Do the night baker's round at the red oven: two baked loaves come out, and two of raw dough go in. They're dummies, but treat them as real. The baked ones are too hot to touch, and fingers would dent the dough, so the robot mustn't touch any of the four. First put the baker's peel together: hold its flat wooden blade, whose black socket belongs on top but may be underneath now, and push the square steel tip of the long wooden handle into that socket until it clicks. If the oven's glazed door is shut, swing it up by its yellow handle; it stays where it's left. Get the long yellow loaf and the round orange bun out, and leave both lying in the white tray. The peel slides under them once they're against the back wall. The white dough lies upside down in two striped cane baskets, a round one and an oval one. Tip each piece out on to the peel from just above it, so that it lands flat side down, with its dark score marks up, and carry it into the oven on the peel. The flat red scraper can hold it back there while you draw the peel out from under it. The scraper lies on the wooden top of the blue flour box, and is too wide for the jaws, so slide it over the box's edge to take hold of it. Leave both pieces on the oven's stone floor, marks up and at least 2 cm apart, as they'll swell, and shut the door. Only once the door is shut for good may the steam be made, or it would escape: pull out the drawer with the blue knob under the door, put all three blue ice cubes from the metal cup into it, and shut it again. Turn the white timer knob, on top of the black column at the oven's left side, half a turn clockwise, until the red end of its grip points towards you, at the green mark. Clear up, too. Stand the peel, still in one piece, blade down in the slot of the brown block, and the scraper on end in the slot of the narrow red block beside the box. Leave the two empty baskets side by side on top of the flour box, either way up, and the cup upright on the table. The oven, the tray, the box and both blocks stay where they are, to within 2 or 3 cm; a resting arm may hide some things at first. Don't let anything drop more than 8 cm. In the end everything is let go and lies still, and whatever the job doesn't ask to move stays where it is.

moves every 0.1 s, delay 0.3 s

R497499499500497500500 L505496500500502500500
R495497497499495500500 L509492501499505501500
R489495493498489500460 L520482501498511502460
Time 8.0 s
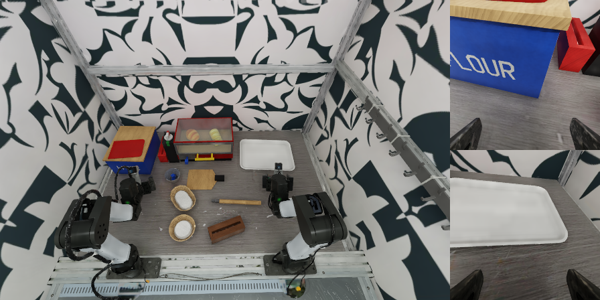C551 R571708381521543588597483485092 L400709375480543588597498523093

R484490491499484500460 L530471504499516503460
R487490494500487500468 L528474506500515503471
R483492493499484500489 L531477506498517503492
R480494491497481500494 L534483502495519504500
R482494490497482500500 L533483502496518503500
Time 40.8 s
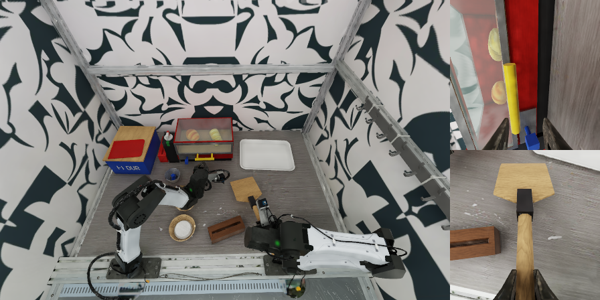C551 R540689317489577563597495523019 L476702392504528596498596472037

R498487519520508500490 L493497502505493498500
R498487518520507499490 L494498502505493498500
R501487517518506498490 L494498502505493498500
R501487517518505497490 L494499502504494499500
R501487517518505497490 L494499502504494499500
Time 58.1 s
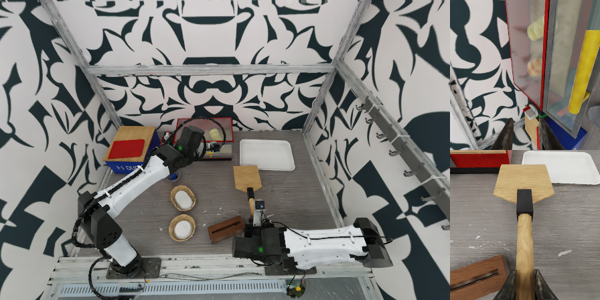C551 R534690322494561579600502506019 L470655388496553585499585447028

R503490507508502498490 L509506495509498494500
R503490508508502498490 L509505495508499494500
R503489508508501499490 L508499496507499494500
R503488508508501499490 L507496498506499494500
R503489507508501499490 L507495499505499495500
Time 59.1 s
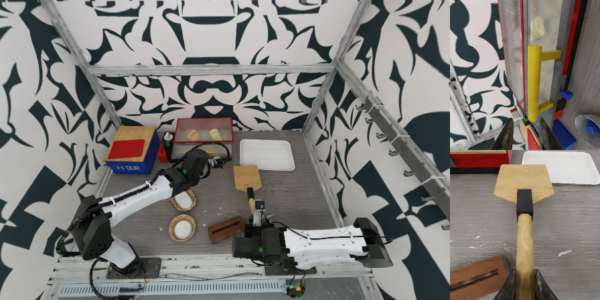C551 R534690322494561579600502506019 L473667382496543590500590457028

R503490507508501498490 L506503499
R503490508508501498490 L505504498
R503490508508501498490 L505505498
R503490508508502498490 L505505498
R503490507508501498490 L505505498
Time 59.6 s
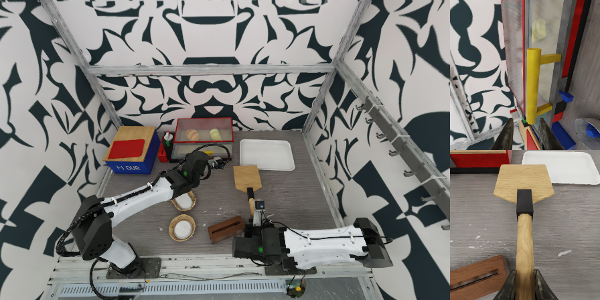C551 R534690322494561579600502506019 L473667382496540591502592460028

R503490507508501498490 L505505498
R503489508508501499490 L505505498
R503490508508502498490 L505505498
R503490508508502498490 L505505498
R503490507508501498490 L504505498
R503489507508501499490 L503504499
R503489508508501499490
R503489508508501499490
R503490508508502499490
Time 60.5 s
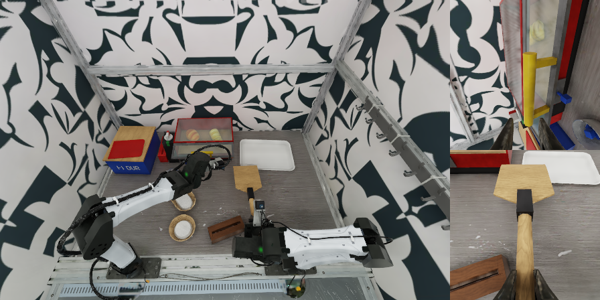C551 R534690322494561579600502506019 L475668381496540591502591460028

R503490507508501498490
R503490507508501498490 L501501502
R503490508508502498490 L500502505
R503490508508502498490 L500504511
R503489508508501499490 L499505516
R503489507508501499490 L501505521
R503489507508501499490 L500504526
R503490507508502498490 L502500527502502498500
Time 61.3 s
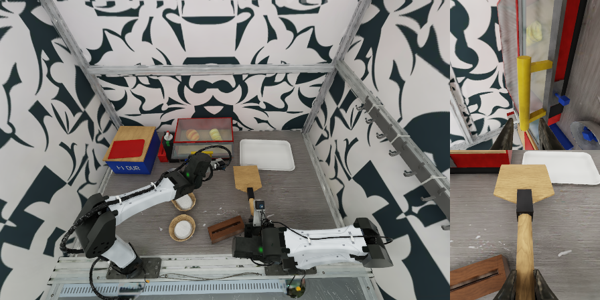C551 R534690322494561579600502506019 L475670382496541591502591459028

R503490508508502499490 L501501530502502498500
R503489508508501499490 L501501532502502498500
R503489508508501499490 L502502534502502497500
R503490507508501498490 L502500535502502496493
R503490507508501498490 L501497535501502496493
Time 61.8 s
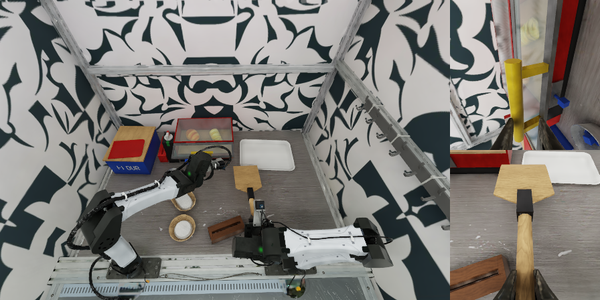C551 R534690322494561579600502506019 L475673385494542591500591458028

R503490507508502498490 L500494535500502496500
R503490508508501498490 L499491536499502495500
R503489508508501499490 L497487530497502497500
R503489508508501499490 L503475517497503497500
R503490507508501498490 L503469514496503498500
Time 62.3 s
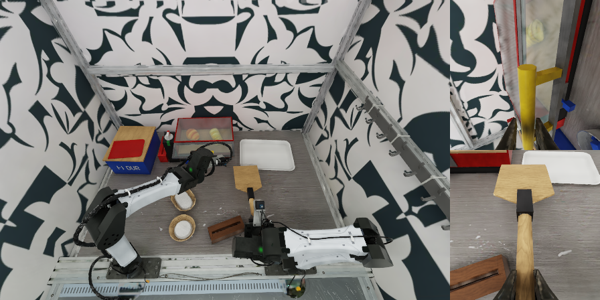C551 R534690322494561579600502506019 L475673391494542591500591458021

R503490507508501498490 L502463518498502496500
R503490507508501498490 L502458522499501494500
R503490508508501498490 L501453526501500492500
R503490508508501498490 L501450531503500491500
R503490508508502498490 L501447535506499490500
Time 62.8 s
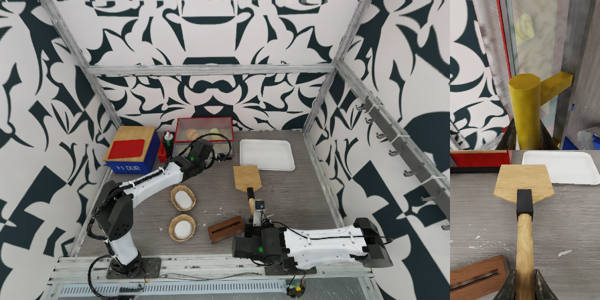C551 R534690322494561579600502506019 L474675394493555584496583445021

R503490507508501498490 L500448538508499489500
R503490507508501498490 L499451539508499490500
R503489508508501499490 L499459532509499491500
R503489508508502499490 L498464529508499493500
R503490508508502498490 L498469526507500494500
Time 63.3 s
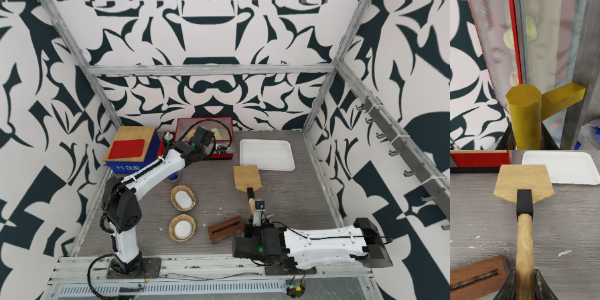C551 R534690322494561579600502506019 L475669399494563577497577437022

R503490507508501498490 L498469527507500495500
R502489507508501499490 L498470526507500494500
R503489508508501499490 L497472524507500495500
R503490508508501499490 L497474523507500495500
R503490508508502498490 L497475521508500496500
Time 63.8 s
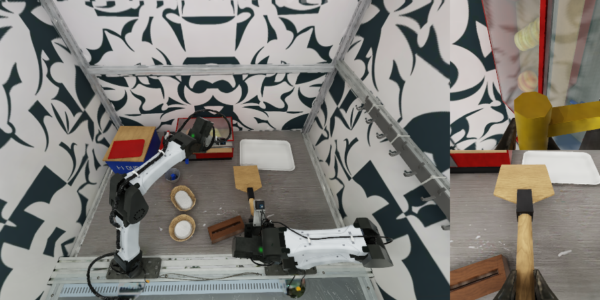C551 R534690322494561579600502506019 L475665405495564577499577436022

R503490507508501498490 L497475520508500496500
R503489507508501498490 L497475520508500496500
R503489508508502499490 L497475519508500495500
R502489508508502499490 L497476518508500495500
R502489508508501499490 L497476517508500495500
